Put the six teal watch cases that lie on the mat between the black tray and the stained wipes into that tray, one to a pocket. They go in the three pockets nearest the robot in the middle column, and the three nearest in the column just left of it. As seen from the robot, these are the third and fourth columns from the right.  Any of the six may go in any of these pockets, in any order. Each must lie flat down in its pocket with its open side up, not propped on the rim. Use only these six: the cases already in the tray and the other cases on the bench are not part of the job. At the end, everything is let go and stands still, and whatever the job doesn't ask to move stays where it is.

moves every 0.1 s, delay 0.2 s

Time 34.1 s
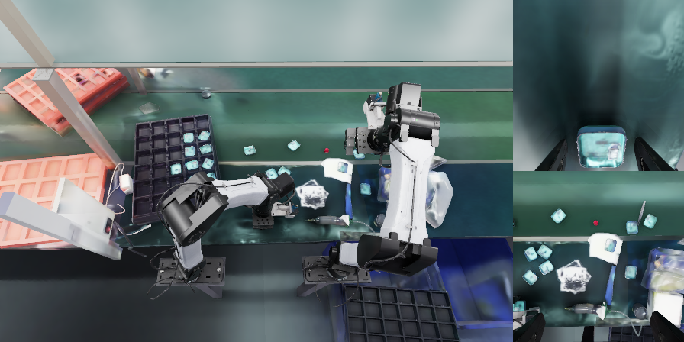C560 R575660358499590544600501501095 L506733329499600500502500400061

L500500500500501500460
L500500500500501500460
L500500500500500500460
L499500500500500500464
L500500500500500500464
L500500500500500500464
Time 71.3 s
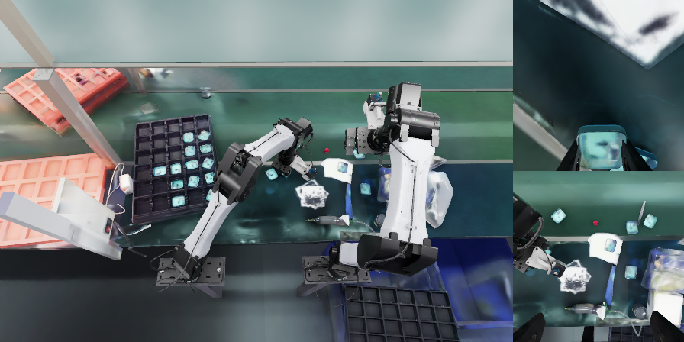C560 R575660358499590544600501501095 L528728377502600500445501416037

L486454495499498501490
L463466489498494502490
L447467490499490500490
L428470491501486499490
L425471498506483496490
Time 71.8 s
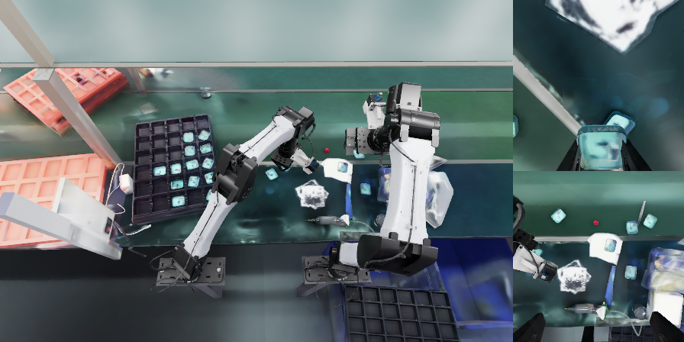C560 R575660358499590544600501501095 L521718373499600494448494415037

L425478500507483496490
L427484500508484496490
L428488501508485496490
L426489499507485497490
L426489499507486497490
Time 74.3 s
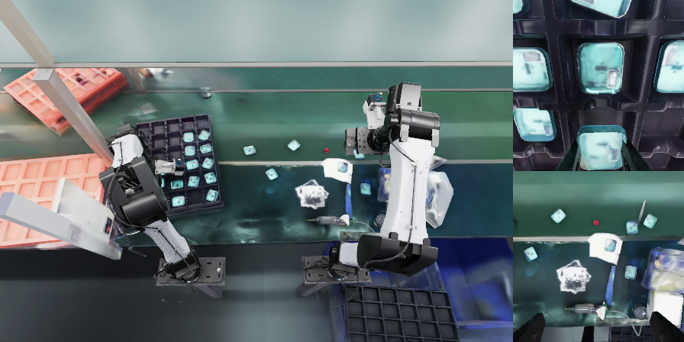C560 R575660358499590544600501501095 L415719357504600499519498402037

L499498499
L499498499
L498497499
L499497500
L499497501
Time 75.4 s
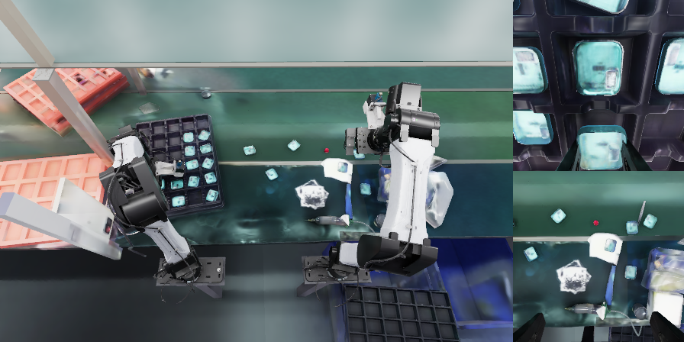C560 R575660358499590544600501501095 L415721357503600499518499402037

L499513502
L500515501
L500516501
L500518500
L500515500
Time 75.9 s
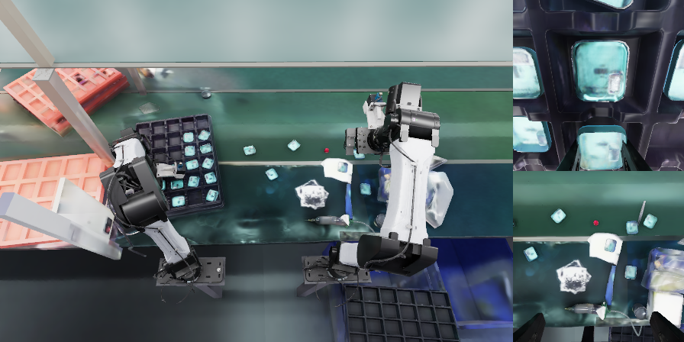C560 R575660358499590544600501501095 L414723357502600501518501402037

L500513500
L500510500
L501509499
L501509499
L501509498
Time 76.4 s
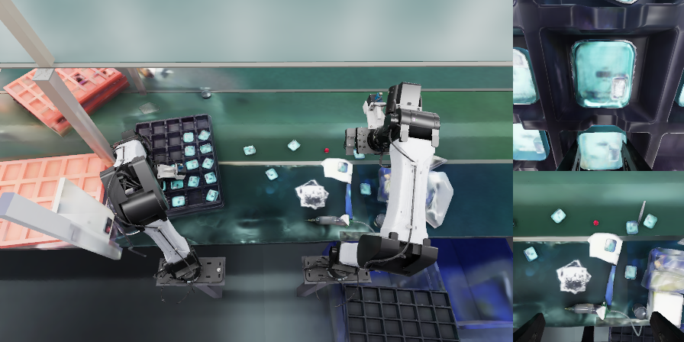C560 R575660358499590544600501501095 L414725357501600502518502402037

L501507498
L501504499
L501504499
L501503499499500499514
L501502499499500499506
L501494499499500499505
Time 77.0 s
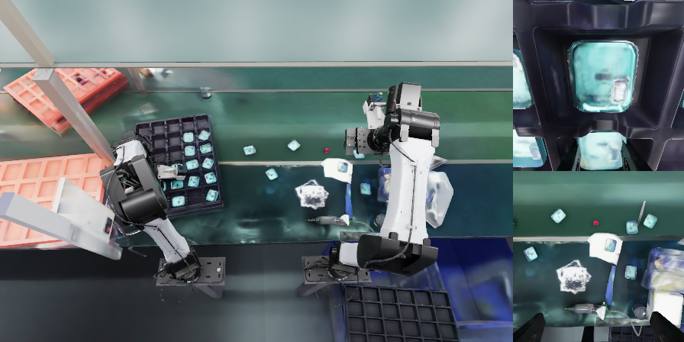C560 R575660358499590544600501501095 L414726357502600501518500402037

L501486499
L503475500
L506465500500501499500
L523461503500508500500
L541461504501514500500
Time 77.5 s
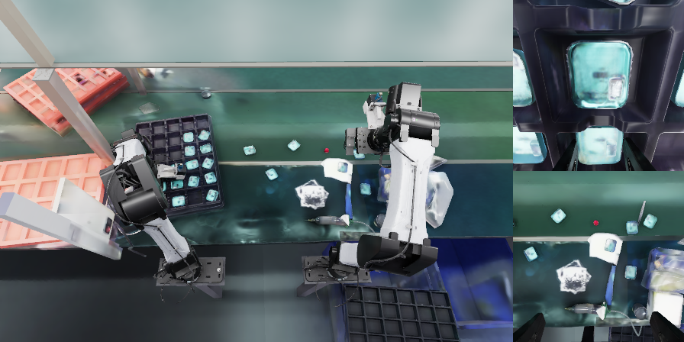C560 R575660358499590544600501501095 L414723357503600499518498402042

L564465506502522501520
L576470507502526501520
L581477507502528501510
L581482507502527501500
L579484509503526501500
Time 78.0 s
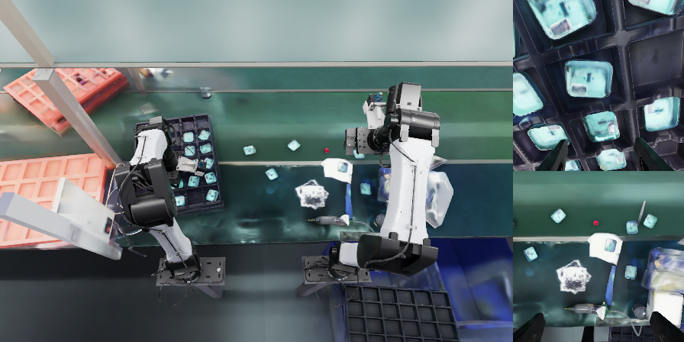C560 R575660358499590544600501501095 L440716362502600497485497401061

L579485512503526501500
L579489512502526501500
L579492511501526501500
L579497510501526501500
L579501510501527500500
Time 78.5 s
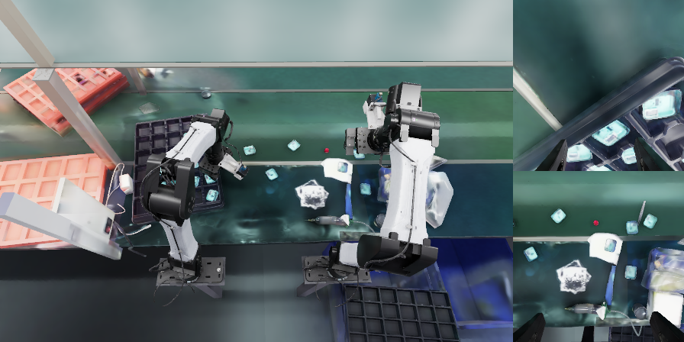C560 R575660358499590544600501501095 L475714367500600498446499416061

L577512509501528500500
L575520509501528501500
L561524508501524501500
L550524508502520500500
L529517507502513499500
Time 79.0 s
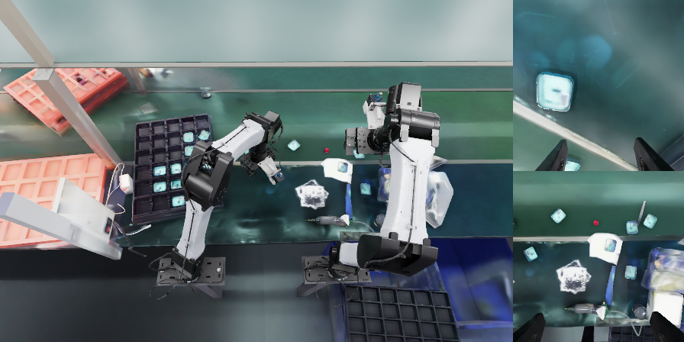C560 R575660358499590544600501501095 L508724372498600498419497442061

L517510508503508498500
L508500508504504498500
L507495508504502498500
L504494506503501498500
L503494505
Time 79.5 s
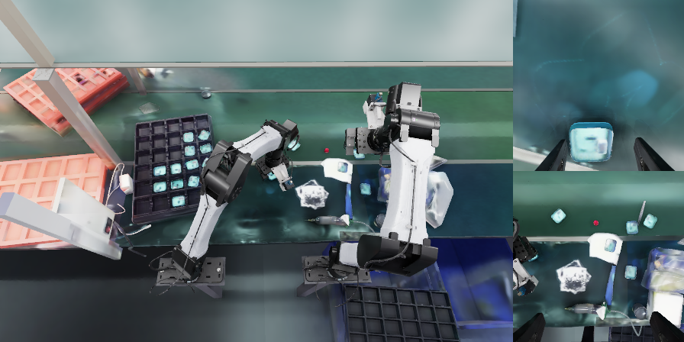C560 R575660358499590544600501501095 L515731373498600498413497451061

L503494504
L503494503
L502494503
L502494503
L502494503
L502495502
L501496501
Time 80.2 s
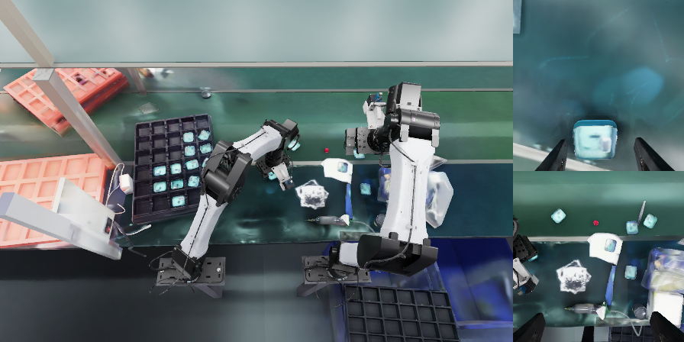C560 R575660358499590544600501501095 L515730374499600499413498451061

L501497501
L500497501
L500497501
L500497500
L501497500
L500497500
L500497500
L500498500
L500498500
L500498500
L500498500
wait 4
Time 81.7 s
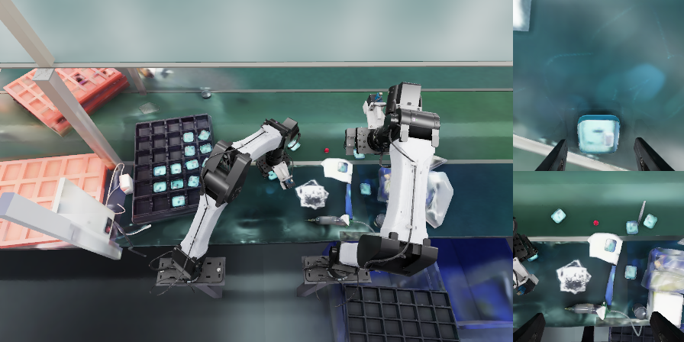C560 R575660358499590544600501501095 L516729374499600500413499452061

hold
L500503501
L500506502500501501500
L501508502
L501511502
L501513502
L500516501
L499516500
L498516498
L497516497497501502500
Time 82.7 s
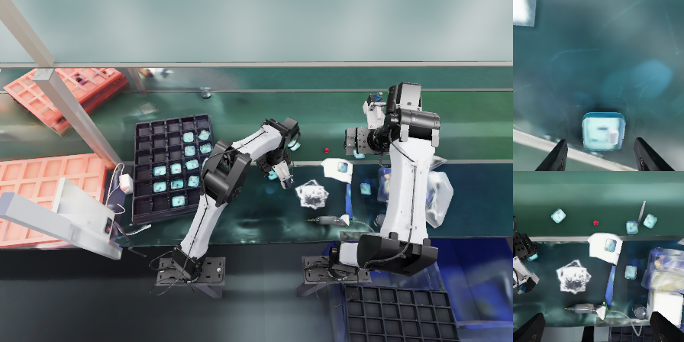C560 R575660358499590544600501501095 L516729376501600503412502452061

L496516496497501502500
L496516495496500502500
L496516495496500502500
L497514496497500502500
L498513496497500502500
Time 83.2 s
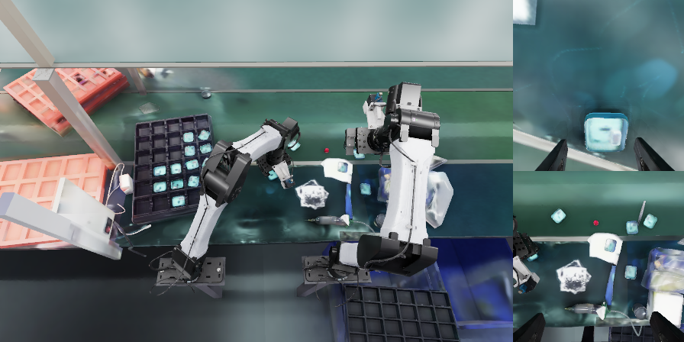C560 R575660358499590544600501501095 L516730376501600503412502452061

L499509497
L500504498
hold
L500500500
hold
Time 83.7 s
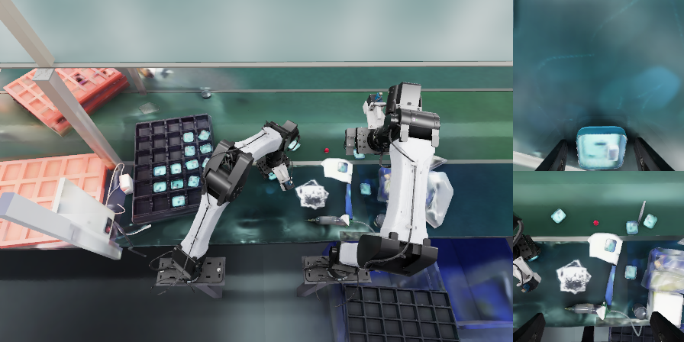C560 R575660358499590544600501501095 L516733375499600500412499452061

L500499500
L500498499
L500497499
L500497499
L500496499500500500460
L500496499500500500460
L500496499500500500460
L500496499500500500464
L500483500500500500464
L499470500500500500464
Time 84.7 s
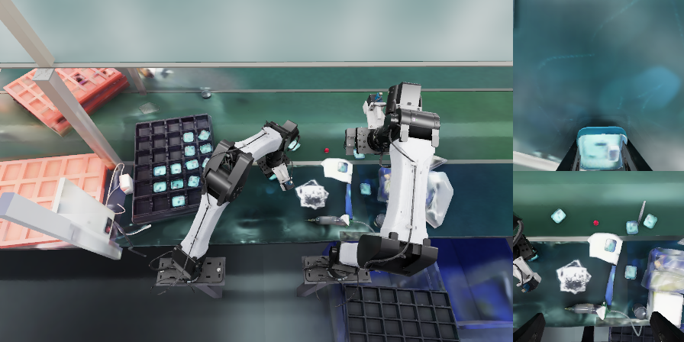C560 R575660358499590544600501501095 L516733375499600500412499452037

L498454500
L497442500501498499490
L478440493501492499490
L460439487501486499490
L435450479501477499490
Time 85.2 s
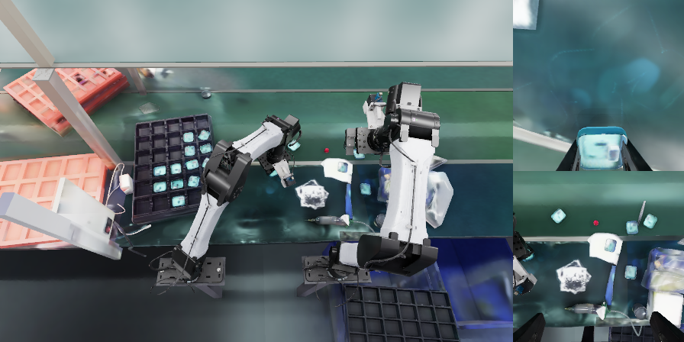C560 R575660358499590544600501501095 L515723374498600499412498452037

L422463476501470499490
L417478474501467499490
L422485479503466498490
L425489482505466498490
L426490483505467498490
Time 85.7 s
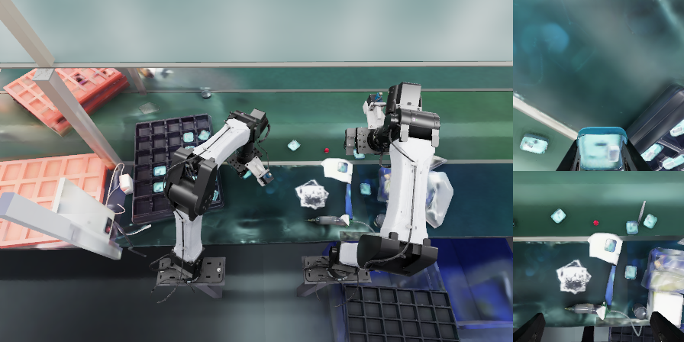C560 R575660358499590544600501501095 L484711362497600495434494425037

L425491483506467498490
L424492482506467499490
L424496481505468499490
L424499481505469500490
L425506481504471500490
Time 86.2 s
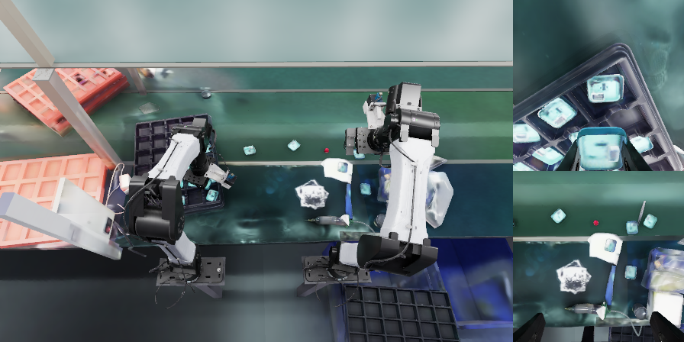C560 R575660358499590544600501501095 L450710351499600496475496403037

L426511481504473500490
L439514486505480501490
L451515491505485501490
L472512499505493502490
L484510504504497502490
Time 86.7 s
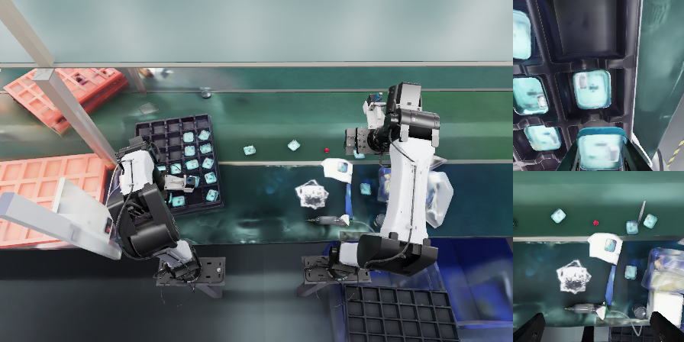C560 R575660358499590544600501501095 L422716340501600496516496401037

L493506505503500501490
L496503504
L497500503
L498500502
L498500502
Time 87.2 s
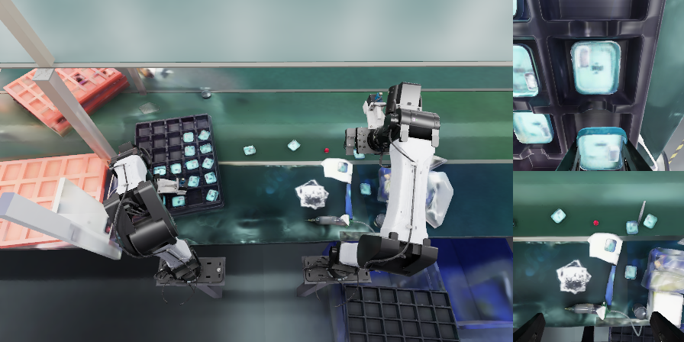C560 R575660358499590544600501501095 L418718340500600498517498402037

L498500502
L499500501
hold
hold
hold
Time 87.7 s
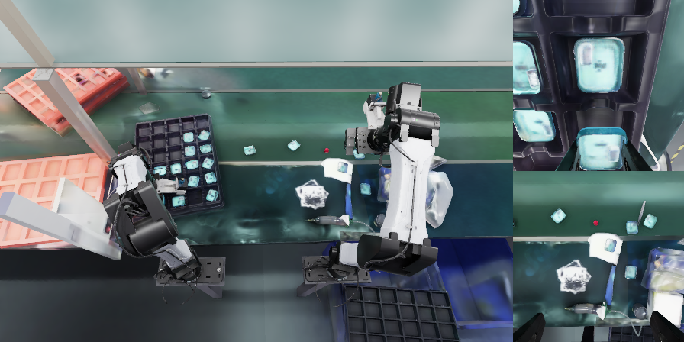C560 R575660358499590544600501501095 L418719341499600499518499402037

hold
L501502501
L500505501501499500490
L500508501
L500509502
L500509502
L500510503
L500510502
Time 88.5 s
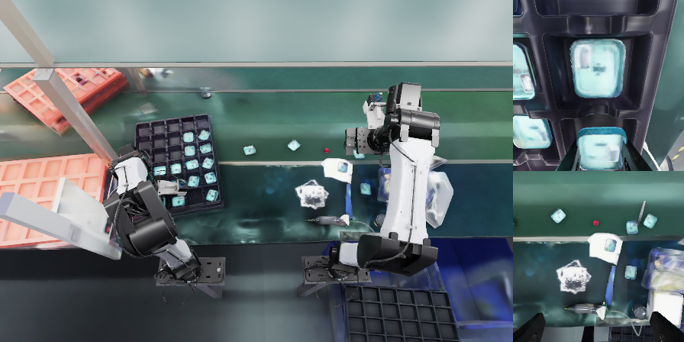C560 R575660358499590544600501501095 L418721340499600499518499402037

L500510502
L500510503
L500510503
L500507503
L500504502
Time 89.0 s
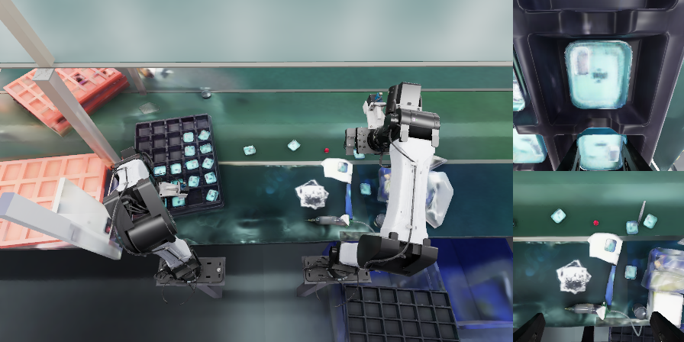C560 R575660358499590544600501501095 L418725340499600499518499402037

L500502502
L500502501
hold
hold
hold
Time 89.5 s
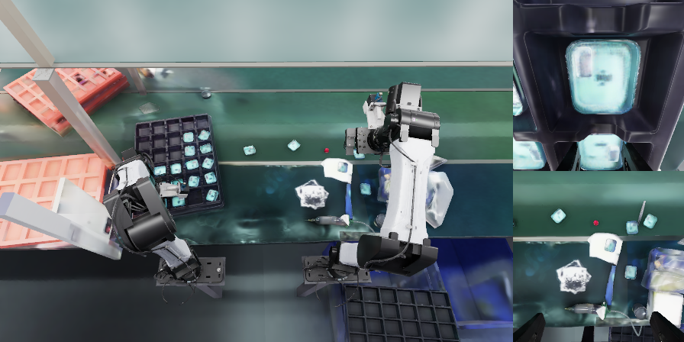C560 R575660358499590544600501501095 L418726341499600500518500402037

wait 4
L501500500499499500514
L501499500499499500506
L501454500499499500505
L500408500
L500379501
L503373494
L507417487494500497500
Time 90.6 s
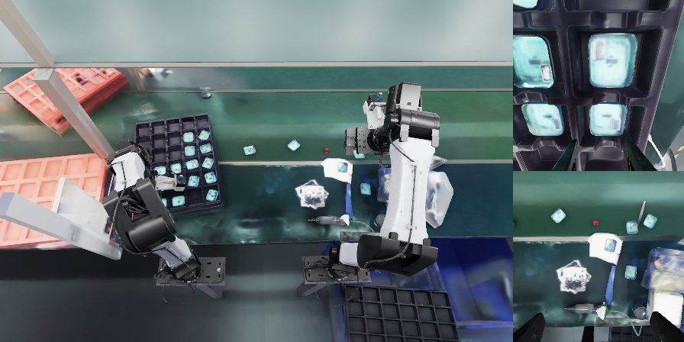C560 R575660358499590544600501501095 L414705347496600505519505402042

L507456489490500495500
L501489502488500494540
L493499517491500496540
L491499522496500498534
L492498519499501500514
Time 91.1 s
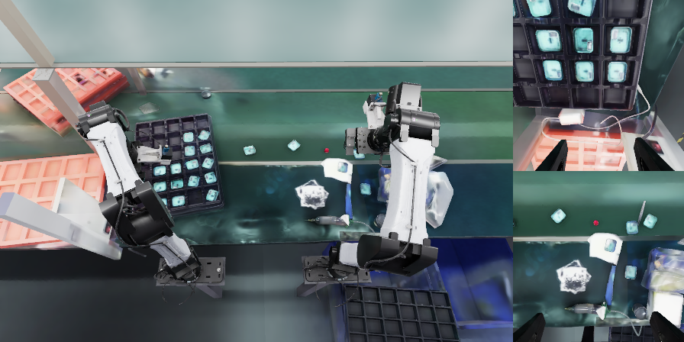C560 R575660358499590544600501501095 L412686351499600500520500402081

L497496510500501500507
L499495504
L501493501
L501492500
L501492500
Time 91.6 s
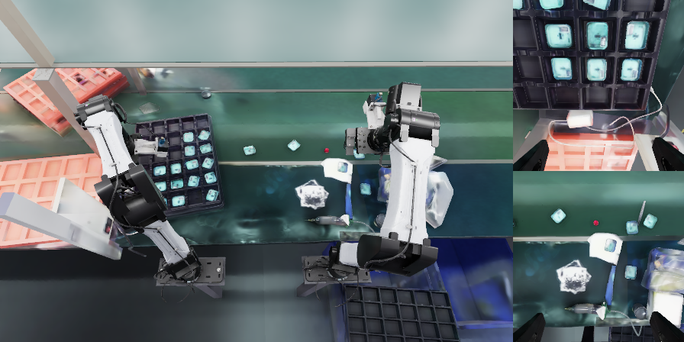C560 R575660358499590544600501501095 L409688356500600498520498402094

L501492500
L501492500
L501492500
L502493499
L502496498
L502497498
L502498499
